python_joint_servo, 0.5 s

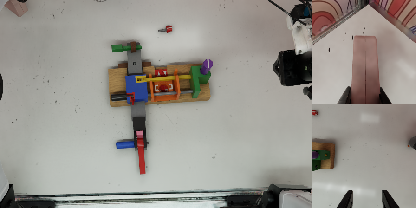R joints -4 74 71 -63 -5 -11, 291 -313 201, 41 5 -91, 13 -99 0, 40. L joints -3 138 119 -43 -34 -43, 574 368 91, 42 53 -73, 76 -65 -3, 31. Camera 0 0 854, 31 -5 -95, -3 -100 4
right.servo_j([-0.066, 1.289, 1.232, -1.106, -0.082, -0.191])
right.gripper.move(0.040)
left.servo_j([-0.055, 2.404, 2.083, -0.748, -0.586, -0.744])
left.gripper.move(0.031)

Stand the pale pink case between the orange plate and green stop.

left.servo_j([-0.307, 2.053, 1.732, -0.684, -0.578, -0.711])
left.gripper.move(0.000)
